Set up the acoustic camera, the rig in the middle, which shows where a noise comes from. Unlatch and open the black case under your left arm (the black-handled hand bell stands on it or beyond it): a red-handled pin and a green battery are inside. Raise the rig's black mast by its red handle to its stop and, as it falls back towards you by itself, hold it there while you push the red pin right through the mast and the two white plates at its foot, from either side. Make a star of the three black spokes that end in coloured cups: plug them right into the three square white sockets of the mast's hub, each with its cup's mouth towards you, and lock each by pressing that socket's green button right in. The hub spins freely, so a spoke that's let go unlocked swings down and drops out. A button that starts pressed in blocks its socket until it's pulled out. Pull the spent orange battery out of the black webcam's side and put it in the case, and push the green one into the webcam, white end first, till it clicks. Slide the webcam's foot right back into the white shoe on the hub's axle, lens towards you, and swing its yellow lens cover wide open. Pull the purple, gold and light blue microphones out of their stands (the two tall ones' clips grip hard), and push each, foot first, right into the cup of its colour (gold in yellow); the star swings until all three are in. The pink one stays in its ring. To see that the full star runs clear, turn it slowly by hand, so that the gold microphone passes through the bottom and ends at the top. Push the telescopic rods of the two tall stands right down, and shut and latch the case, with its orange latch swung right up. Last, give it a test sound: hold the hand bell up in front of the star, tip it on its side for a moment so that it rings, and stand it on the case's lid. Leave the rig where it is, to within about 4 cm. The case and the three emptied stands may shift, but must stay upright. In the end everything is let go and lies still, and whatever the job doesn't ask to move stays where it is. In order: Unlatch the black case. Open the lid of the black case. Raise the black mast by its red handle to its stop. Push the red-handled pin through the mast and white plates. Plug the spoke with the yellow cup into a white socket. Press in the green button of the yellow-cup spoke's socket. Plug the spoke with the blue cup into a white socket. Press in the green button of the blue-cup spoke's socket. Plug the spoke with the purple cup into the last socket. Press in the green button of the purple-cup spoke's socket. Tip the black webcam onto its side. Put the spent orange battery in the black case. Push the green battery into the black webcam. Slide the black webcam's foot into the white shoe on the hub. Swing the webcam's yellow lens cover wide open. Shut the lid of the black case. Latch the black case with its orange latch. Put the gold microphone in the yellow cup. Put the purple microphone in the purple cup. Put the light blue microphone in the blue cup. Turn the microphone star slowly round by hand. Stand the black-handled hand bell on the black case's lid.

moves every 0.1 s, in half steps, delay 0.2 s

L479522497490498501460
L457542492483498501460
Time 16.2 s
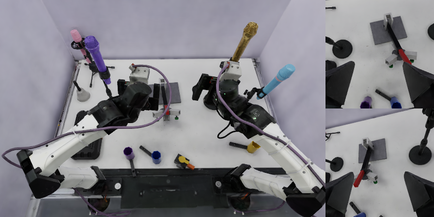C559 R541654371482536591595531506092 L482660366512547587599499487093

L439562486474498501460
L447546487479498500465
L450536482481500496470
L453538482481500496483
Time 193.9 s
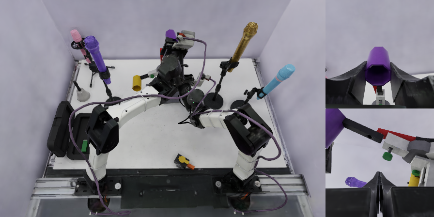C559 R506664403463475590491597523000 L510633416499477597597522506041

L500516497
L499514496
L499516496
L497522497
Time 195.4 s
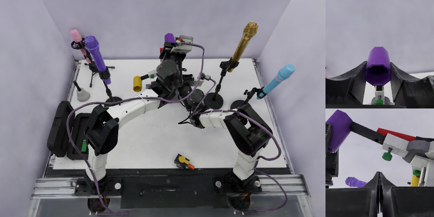C559 R506664403463475590491597523000 L509637415499476597597521506041

L503506503
L504506502
L503506503
L503506503
L503506503
L504506502
L504506502
L501506502
L501506502
L497516500499500498490
L493526498
L490534498499500496490
L490530495500500494490
L489520493501500492490
L492508494501500492490
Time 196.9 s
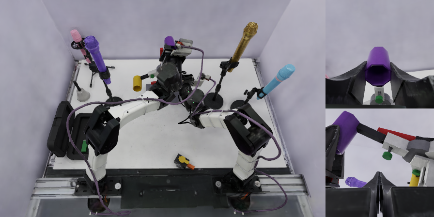C559 R506664403463475590491597523000 L509642415499477597597522506041

L489502493502500490490
L489500493504500489490
L488504492504500489490
L486508493502500490490
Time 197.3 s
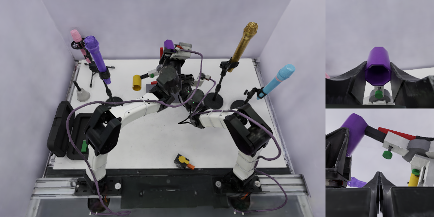C559 R506664403463475590491597523000 L509645415498477597597521507041

L488508495499500493490
L490508495
L493508498
L493508498
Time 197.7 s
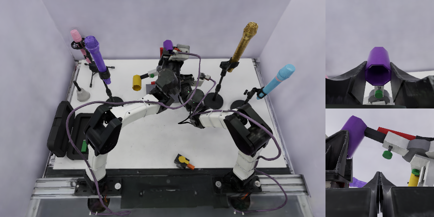C559 R506664403463475590491597523000 L508644414498474597598518507041

L493508498
L493508498
L493508498
L496508501
L497508503
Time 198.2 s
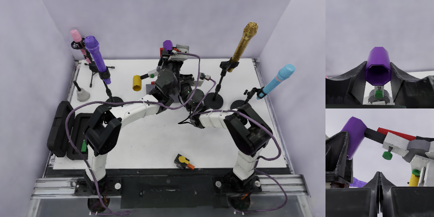C559 R506664403463475590491597523000 L507644413498474597598517507041

L497508503
L498508501
L500508503
L500508503
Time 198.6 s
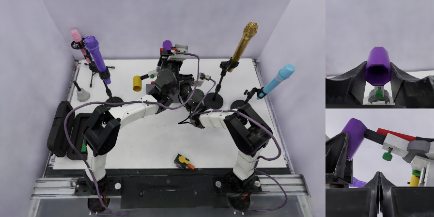C559 R506664403463475590491597523000 L507644413498475597599516507041

L501508502
L501508502
L501508502
L501506502
R497502521 L501506502
R492504541 L501506502
R493508550 L501506502
R490532553 L501506502
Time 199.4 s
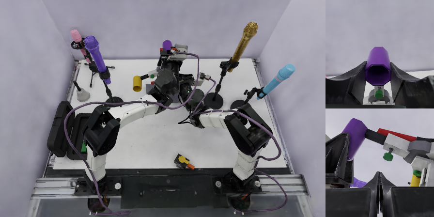C559 R505660404464473589489596525000 L507644413498475597599516506041

R497554552490502495500 L501506502
R499554551489502493500 L501504502
R499548545490500495500 L501504502
R499542543492500494500
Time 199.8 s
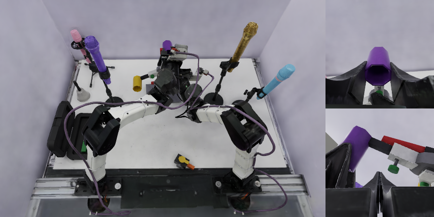C559 R504661410465472589489596526000 L507644413498475597599516506041

R500540534493500495500
R499540524493498495500
R499544517492498494500
R500544516492498494500
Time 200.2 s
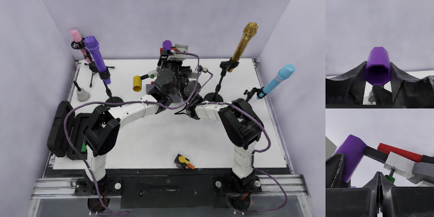C559 R504661414466471590488596526000 L507644413498475597599516506041

R500544516492498494500
R500544516492498494500
R499544514492500494500
R499542511491500492500
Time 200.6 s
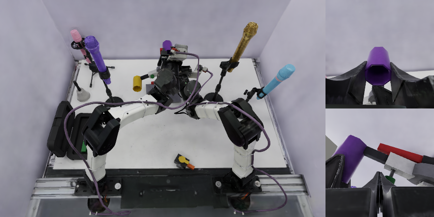C559 R504661414465471589488596527000 L507644413498475597599516506041

R501536489491502492500
R500530472491500492500
R501526460491500492500
R501522452491500492500
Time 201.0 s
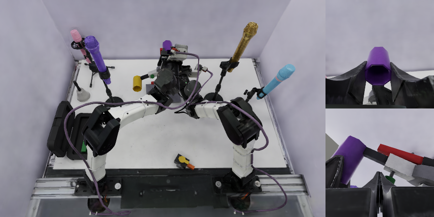C559 R504661414465469588487595528000 L507644413498475597599516506041

R502514456492502494500
R499508456495502494500
R498488457
R505456456508502504500
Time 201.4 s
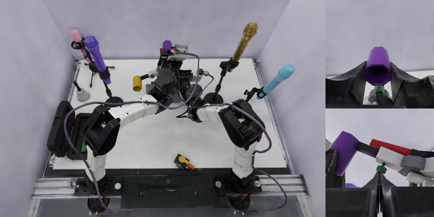C559 R505669411463479590492598520000 L507644413498475597599516506041

R508438457514502507500
R509432455514502507500
R508436457514502507500
R506442461514502507500
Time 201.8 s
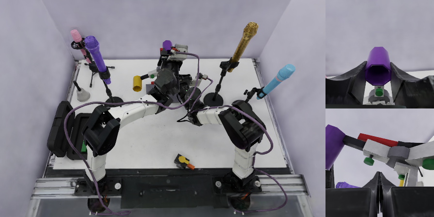C559 R505670408463481591493598518000 L507644413498475597599516506041

R506448466514502507500
R505450472514502507500
R506448474514502507500
R506448474514500507500
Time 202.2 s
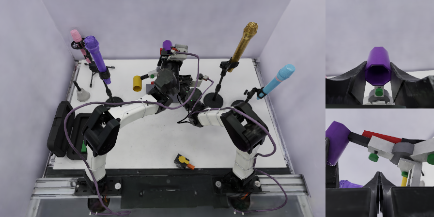C559 R505670406463481591493598518000 L507644413498475597599516506041

R506446474514500507500
R505448475512500508500
R503456482512500508500
R502474490508500506500
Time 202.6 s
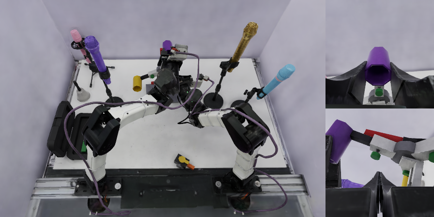C559 R505666404463479590493598520000 L507644413498475597599516506041

R502496499
R501508504
R500510503
R498510504
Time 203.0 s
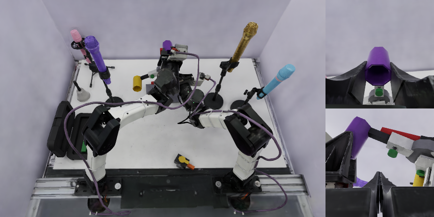C559 R505662403464473589489596525000 L507644413498475597598516506041

R498510504
R498510504
R498510504
R498510504
R498510504
R498510504
R498514525
R496514542
R494508542
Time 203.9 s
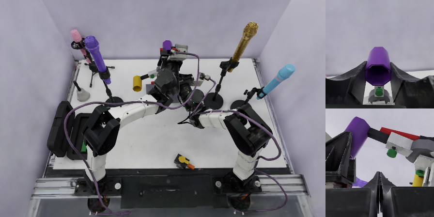C559 R505663403464474590490597524000 L507644413498475597598516506041

R495490544
R497478537504498502500
R496476529
R495484528
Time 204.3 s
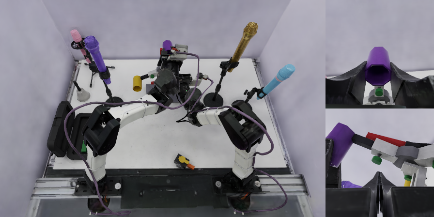C559 R505667409465476590492597522000 L507644413498475597598516506041

R494492526
R494494526498498501500
R495492522
R499494524
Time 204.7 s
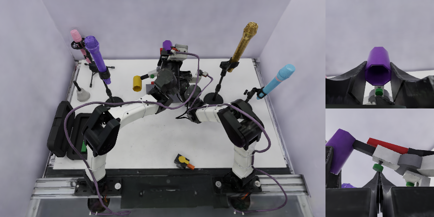C559 R504667412464475590491597523000 L507644413498475597598516506041

R499496527
R500498531
R500496528
R501496523
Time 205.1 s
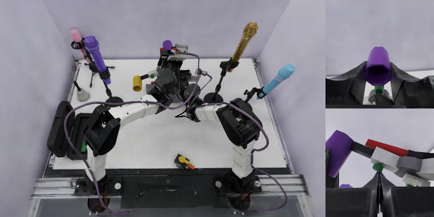C559 R504667413464475590491597524000 L507644413498475597598517506041

R503498519
R504498517
R504498517
R504498517
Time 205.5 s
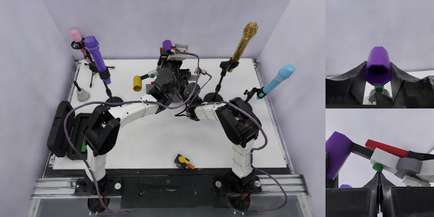C559 R503667414463474589491597524000 L507644414498475597598517506041

R504500515
R506502513496506498500
R510504512496506498500
R512504514496508498500
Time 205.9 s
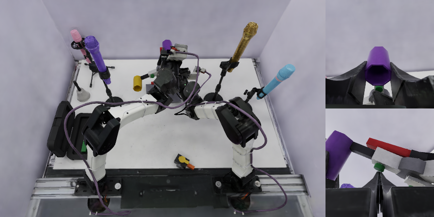C559 R502666414461474588490597524000 L507644414498475597598516506041

R510506512496508498500
R510504512496508498500
R510504512496508498500
R510504512496508498500
R512506511496508498500
R512506511496508498500
R512506511496508498500
R512504511496508498500
R512500490497506500500
R514496473497506500500
R516494460497506500500
R516494460497506500500
R510482453
R504468449507500502500
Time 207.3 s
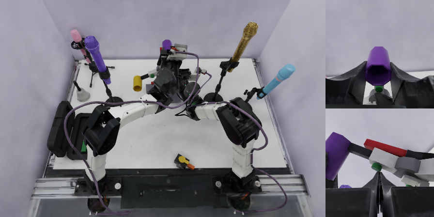C559 R505669414464478591492598520000 L507644414498475597598516506041

R500466445507496502500
R496466443508496504500
R492464444510494502500
R493468445510494502500
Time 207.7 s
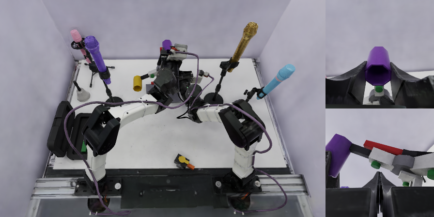C559 R506668411466479592492598520000 L507644414498475597598516506041

R495468447510494502500
R497466447510496502500
R497464453510496502500
R495466457510496502500
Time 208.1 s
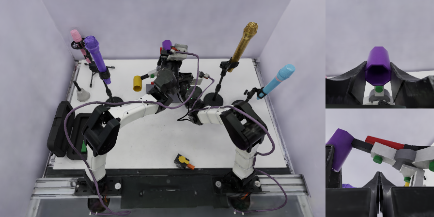C559 R506668409465479592492598519000 L507644414498475597598516507041

R495468463510496502500
R495474463508496501500
R493476464508494501500
R493476464508494501500
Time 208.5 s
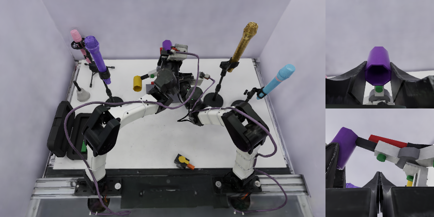C559 R506667408466479592492598520000 L507644414498475597598516507041

R494474468510494502500
R498476479508496504500
R499484490507498502500
R500494497
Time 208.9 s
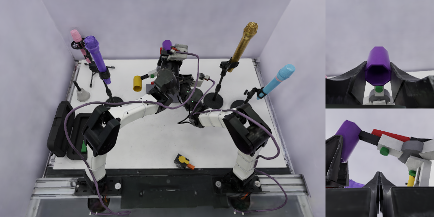C559 R506664404464476590491597522000 L507644414498475597598516507041

hold
hold
R498504501
R498506501
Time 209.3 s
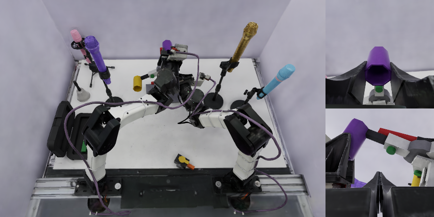C559 R506663403465474590491597524000 L507644414498475597598516507041

R498506501
R498506501
R500506503
R500504503
R500504503
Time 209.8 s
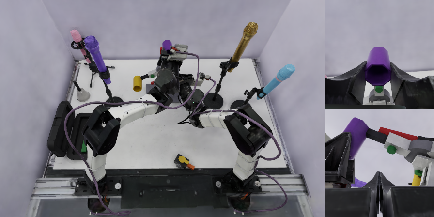C559 R505663403464474590491597524000 L507644414498475597598516507041

R501504502 L500500500500500500540
R501504502 L500500500500500500540
R500504503 L500500500500500500537
R498504501 L502464496511504491500
R498498501 L499440493517504486500
L499440493517504486500
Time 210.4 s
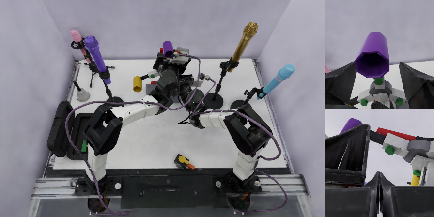C559 R505664403463475590491597523000 L507653415497483598597524508079

L499442493517504486500
R508496472497500500500 L499444493515504487500
R516496445495500497500 L499448493514504488500
R516496445 L500456494511504491500
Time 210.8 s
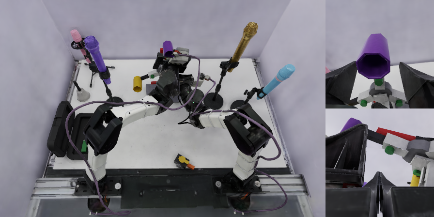C559 R505664403463475590491597523000 L506651414496480598597521508079

R530500443488494486500 L499468496506504495500
R546516456481490477500 L499478496
R560554457468486462500 L500482466
R566566457463484456500 L502482438
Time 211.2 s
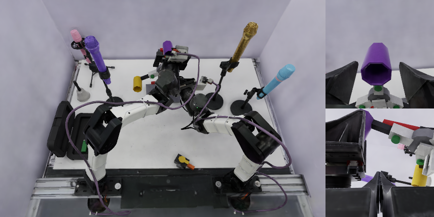C559 R508662393460478589493598520000 L507647414497476597598517507079

R559578461460482453500 L504496415493498501500
R549592459457480452500 L508520401485498504500
R533596464461480457500 L505540422481494508500
R536600462458480457500 L500576438466494516500
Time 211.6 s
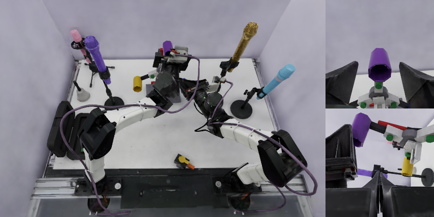C559 R520662388453494588507599510000 L509639403500474597599513503079

R542598457458480457500 L500602448454494520500
R537582461463484463500 L501610457453494522500
R545568457466484463500 L505620454447496521500
R545564454466482463500 L507630450443498522500
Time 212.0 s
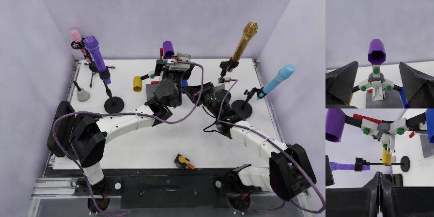C559 R526673384448517584524597496000 L510641394502484599599514500079

R540548464471484469500 L502620459450496521500
R544540463473482468500 L500614453450498521500
R545540457472480466500 L499604446449498520500
R539534462475482471500 L494586453456496516500
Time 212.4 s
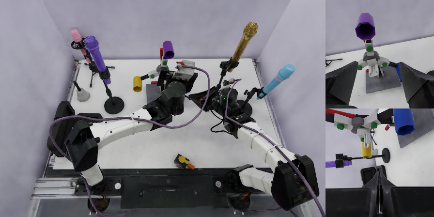C559 R532680380447535577538591485000 L514654387506505600598520493079

R545534457473482468500 L496588446453498516500
R548536454469480466500 L495600441450498518500
R542526462474484472500 L493594451456498519500
R549530462471482469500 L496604446453500522500
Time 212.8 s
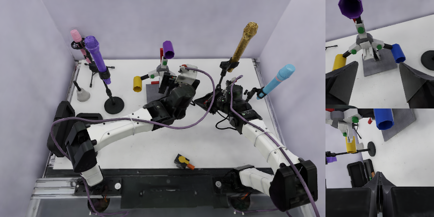C559 R539685376448551569552583478000 L515660381508524597597519487079

R550544457466480466500 L499622440448500525500
R543540461470484470500 L498616452455500527500
R549536462469482469500 L500624445452502527500
R552536456466482469500 L498628439449502530500
